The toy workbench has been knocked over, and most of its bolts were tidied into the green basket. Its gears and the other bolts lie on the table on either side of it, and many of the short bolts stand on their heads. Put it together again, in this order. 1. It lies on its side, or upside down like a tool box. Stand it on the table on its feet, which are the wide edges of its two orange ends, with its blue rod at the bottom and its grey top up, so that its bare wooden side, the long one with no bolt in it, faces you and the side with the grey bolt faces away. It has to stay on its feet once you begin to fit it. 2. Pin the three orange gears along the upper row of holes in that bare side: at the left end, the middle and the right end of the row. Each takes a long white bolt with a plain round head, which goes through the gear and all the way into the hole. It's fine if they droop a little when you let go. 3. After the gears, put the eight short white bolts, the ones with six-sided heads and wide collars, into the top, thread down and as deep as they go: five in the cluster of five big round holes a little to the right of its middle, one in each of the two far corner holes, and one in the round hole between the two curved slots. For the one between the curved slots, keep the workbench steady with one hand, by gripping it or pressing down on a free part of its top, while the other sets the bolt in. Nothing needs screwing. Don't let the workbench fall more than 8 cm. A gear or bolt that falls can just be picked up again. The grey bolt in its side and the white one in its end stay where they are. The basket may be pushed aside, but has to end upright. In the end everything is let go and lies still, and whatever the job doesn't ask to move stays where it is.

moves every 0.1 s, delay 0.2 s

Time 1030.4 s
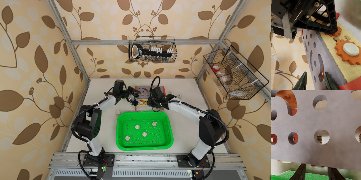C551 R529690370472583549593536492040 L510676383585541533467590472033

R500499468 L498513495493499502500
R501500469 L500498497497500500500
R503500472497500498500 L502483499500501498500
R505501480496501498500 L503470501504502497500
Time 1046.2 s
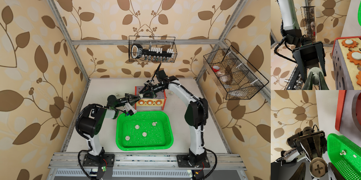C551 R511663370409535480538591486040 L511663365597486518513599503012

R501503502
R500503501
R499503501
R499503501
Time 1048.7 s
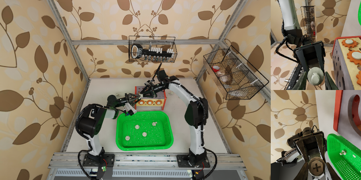C551 R512663371408535480538591485030 L511663365597486518513599503034

L489505490496500500500
L478509481492500500500
L476510478491500500500
R510498511505501497490 L485511478487501500500
R521497522509502495490 L497512479482502499500
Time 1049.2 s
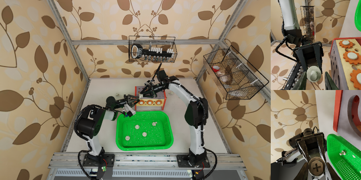C551 R512663371408535480538591485030 L508665362597488520513599499034

R520497522509502494490 L502513482483502500500
R522502519511503491490 L503516483478501500500
R519507511513503488490 L503520484474500501500
R518507510517503485490 L503524482469499502500
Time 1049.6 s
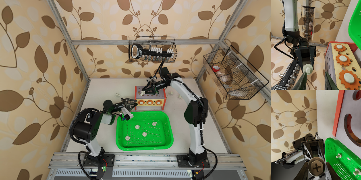C551 R517661377409539486540592494031 L506666357597489520513598487034

R519502512521504484490 L503526482467498503500
R521496513524504484490 L503528482466498503500
R523489513526504484490 L502530482465497504500
R525485514528505485490 L502533481464496505500
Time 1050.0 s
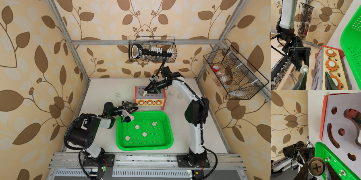C551 R521666380415552494551586505031 L507670350597496522512593465034

R526486516528505484490 L502533480464496506500
R526488518527506484490 L502533480465496507500
R525488520528506484490 L502535480465495509500
R524488520527506483490 L501538479465495510500
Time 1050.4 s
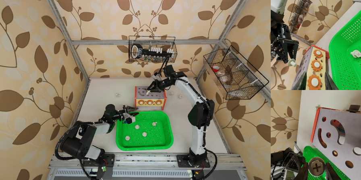C551 R527665383423563509564574521031 L508675344597506525510580441034

R524486520528506483490 L501539477465494511500
R524483522528507483490 L500540476465494512500
R525483522528508483490 L500541475465493513500
R525481523528508483490 L499540475466492514500
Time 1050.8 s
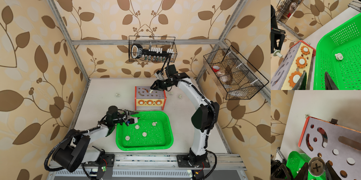C551 R534665387435571526576557533031 L509680338595520525508562422034

R524480524528509483490 L499539475467492515500
R523479524528509482490 L499537476469491516500
R523477524528510482490 L499534477471491517500
R524476524528510482490 L500530478473490517500
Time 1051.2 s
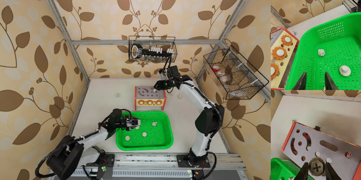C551 R541666392450574544586535538031 L510689330590538521506537407034

R524475524527511483490 L499526480476490517500
R519474520522509488490 L498520486482491513500
R514479517516507492490 L497516491486492511500
R509484513511506496490 L498512493490493509500
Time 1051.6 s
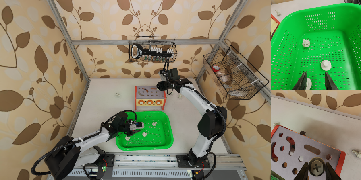C551 R548667396467573560592511537031 L511697322581557515508515401034

R507489510508505498490 L500509494492495507500
R506491508506504499490 L501508495493496506500
R505492508505504499490 L500507496494497505500
R505493508505504499490 L501507496494497505500
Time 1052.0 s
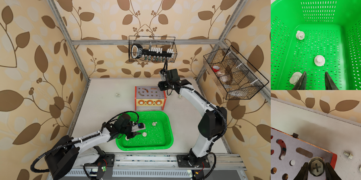C551 R550667398473571565594504535031 L510701319575565514512507401034

R506495509504504499490 L502507496494498504500
R506498509504504499490 L502507496494498504500
R505497508504504500490 L502506497495498504500
R503497508504503500490 L502505498497499503500
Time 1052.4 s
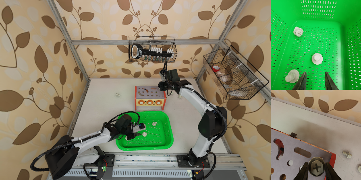C551 R551668398474571565594502535031 L510702317572569513515503401034

R502495508504503500490 L502503499
R502493508504503501490 L502503500
R502493508504503501490 L502503500
R502493508504503501490 L503502500
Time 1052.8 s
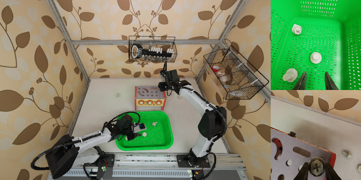C551 R551669398475572565594502535031 L510703317570571512516501401034

R502493507504503501490 L502502500
R502495505502503500490
R501497503
R501498502
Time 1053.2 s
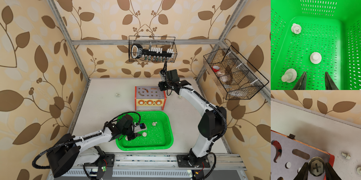C551 R551668399476570567594500534031 L510704317569571512516501401034

R500498501
R499498501
R499498501
R499499501
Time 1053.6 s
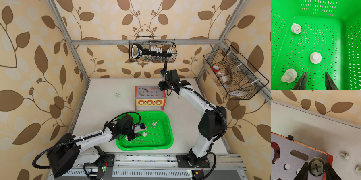C551 R552668400477569568595500532031 L510704317569572512516500401034

hold
hold
hold
hold
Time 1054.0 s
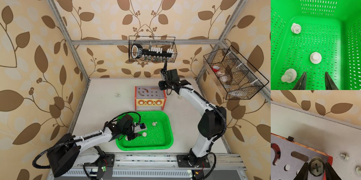C551 R552667400477569569595500532031 L510704317569572512516500401034

hold
R501504499 L508506501
R502507499498499499490 L514512502
R502509499 L517514504
R502509499 L513507507502499498500
R503508499 L513502509504498496500
R502507499 L513500509504498496500
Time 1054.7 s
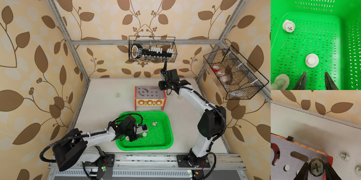C551 R552668400477569568595500532031 L513709315567574508514497401034

R502508499 L512503508503498497500
R502508499 L509504507503498498500
R502508499 L509503508503498498500
R502508499 L509502508504498498500
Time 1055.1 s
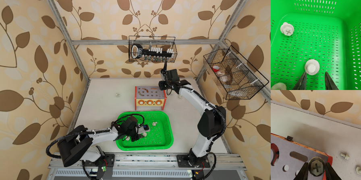C551 R552668401477569568595500531031 L516711316569572508514497401034

R502509499 L509503508503498499500
R502509499 L508501507503498499500
R500507499 L506499507503498499500
R499503500 L503498506503498498500
